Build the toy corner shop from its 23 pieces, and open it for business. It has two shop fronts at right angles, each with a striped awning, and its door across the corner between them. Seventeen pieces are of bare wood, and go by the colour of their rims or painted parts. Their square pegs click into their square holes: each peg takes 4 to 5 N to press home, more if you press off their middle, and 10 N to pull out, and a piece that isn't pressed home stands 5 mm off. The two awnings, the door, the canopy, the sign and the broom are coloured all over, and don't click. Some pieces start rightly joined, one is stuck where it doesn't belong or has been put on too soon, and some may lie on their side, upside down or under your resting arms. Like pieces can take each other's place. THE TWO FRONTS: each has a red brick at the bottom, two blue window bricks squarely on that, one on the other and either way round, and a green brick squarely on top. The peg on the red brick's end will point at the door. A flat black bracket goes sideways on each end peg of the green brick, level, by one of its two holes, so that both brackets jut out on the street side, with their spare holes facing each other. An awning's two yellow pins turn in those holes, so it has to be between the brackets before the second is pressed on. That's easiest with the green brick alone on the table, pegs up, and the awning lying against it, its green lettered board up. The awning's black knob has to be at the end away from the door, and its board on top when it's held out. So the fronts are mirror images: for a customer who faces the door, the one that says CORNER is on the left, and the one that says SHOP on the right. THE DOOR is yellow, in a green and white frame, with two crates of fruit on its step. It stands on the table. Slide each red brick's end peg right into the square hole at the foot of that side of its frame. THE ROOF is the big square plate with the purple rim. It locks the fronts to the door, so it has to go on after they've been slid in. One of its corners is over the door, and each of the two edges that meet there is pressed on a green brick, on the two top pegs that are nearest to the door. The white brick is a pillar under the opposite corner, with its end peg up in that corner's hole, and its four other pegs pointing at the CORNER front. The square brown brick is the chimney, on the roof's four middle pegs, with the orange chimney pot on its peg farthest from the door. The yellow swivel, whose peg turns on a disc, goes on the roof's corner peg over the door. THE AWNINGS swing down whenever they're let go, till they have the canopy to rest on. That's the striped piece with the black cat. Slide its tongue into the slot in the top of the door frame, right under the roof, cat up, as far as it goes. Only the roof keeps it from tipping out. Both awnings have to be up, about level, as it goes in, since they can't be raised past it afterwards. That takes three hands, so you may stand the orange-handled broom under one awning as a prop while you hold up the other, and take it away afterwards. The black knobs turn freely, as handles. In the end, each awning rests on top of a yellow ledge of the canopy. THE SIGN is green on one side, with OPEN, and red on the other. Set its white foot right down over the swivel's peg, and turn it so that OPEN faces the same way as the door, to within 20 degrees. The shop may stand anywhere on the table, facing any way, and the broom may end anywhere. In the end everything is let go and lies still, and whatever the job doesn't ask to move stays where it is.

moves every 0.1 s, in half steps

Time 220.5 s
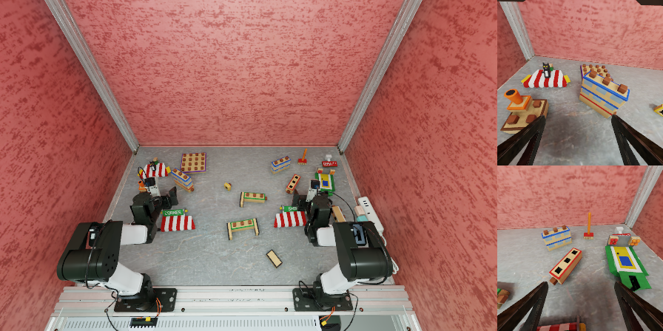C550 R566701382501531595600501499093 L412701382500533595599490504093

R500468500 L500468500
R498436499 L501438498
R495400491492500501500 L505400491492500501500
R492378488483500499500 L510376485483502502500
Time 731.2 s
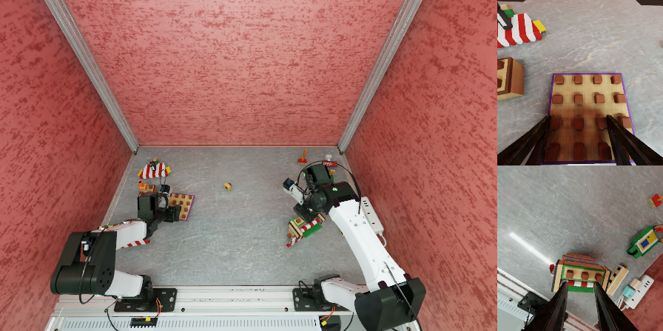C550 R551678345490594532571484569037 L419717368509571570599501487078

L500500500498502499517
L503500500500502500513
L500500500
hold
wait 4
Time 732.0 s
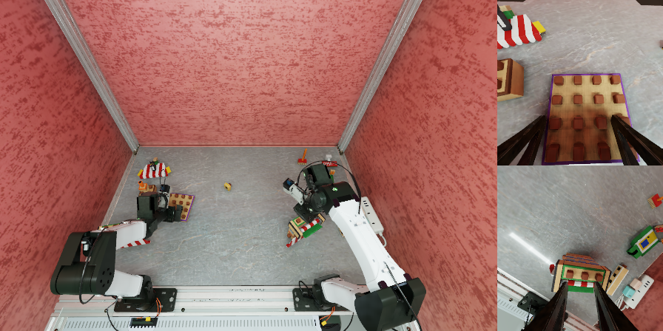C550 R551678345490594532571484569037 L419717368509571570599501486092

hold
L498480477
L496458458
L510430469493506502500
L525418489485512503500
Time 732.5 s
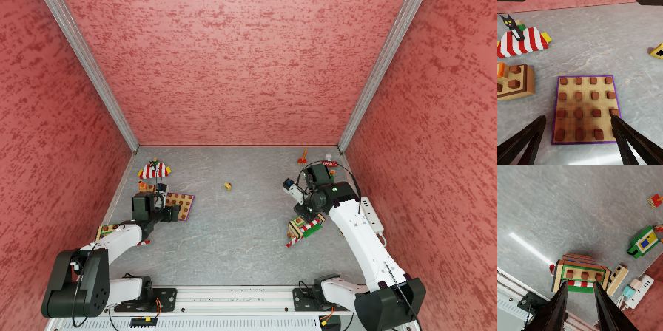C550 R551678345490594532571484569037 L418708366509569571599501486092

L540436518476516504490
L550452531472520505490
L555478530466520506494
L557494529465520507494
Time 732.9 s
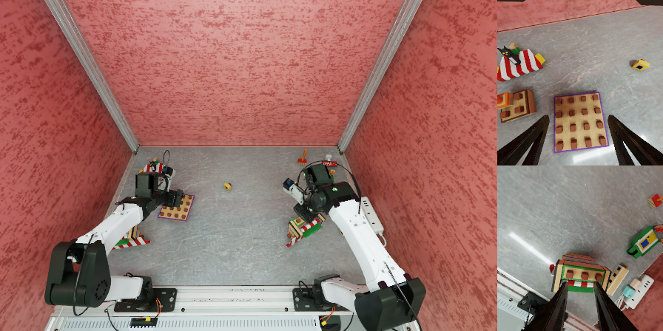C550 R551678345490594532571484569037 L425697376514575565597502477082

L558490530468520507494
L558486533472520508500
L563488534474518509494
L568494531473520511494
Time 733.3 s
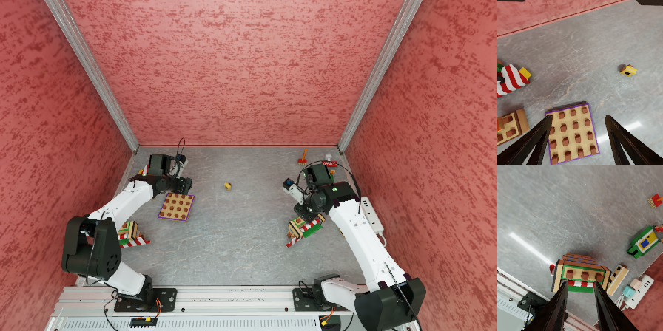C550 R551678345490594532571484569037 L435693385519581556594502466074

L569498526471520513500
L570504522473520514494
L568508518472518515494
L571512515472518515500
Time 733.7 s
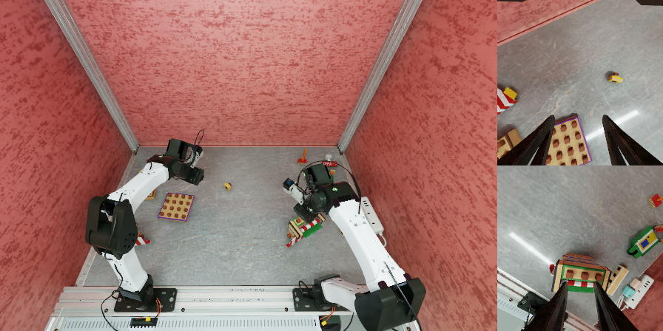C550 R551678345490594532571484569037 L448692394521586546590502456067

L573520509470520517500
L575528500472520518500
L573532493471520520500
L572540485469522521500
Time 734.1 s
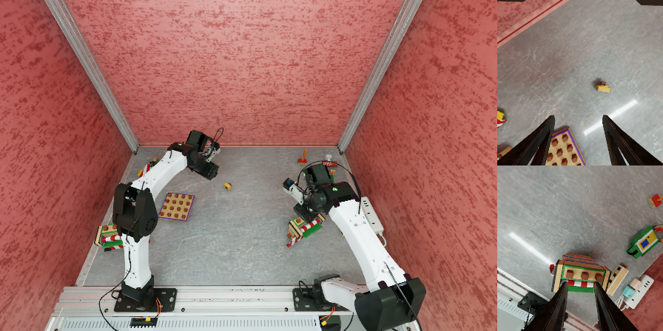C550 R551678345490594532571484569037 L462693399521591536584502445067

L569544479469520521500
L559548473469518521500
L537540468475514518500
L523542467475510518500
